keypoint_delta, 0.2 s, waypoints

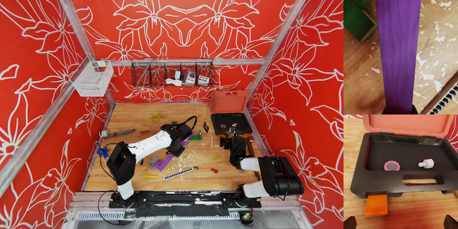R 382 815 490, 16 44 88, 98 -15 -10, 96. L 9 777 373, 3 99 15, 74 8 -67, 22. Camera 881, -1 76 65, 100 1 0

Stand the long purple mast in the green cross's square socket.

R500500500 L486460512543486484570503445
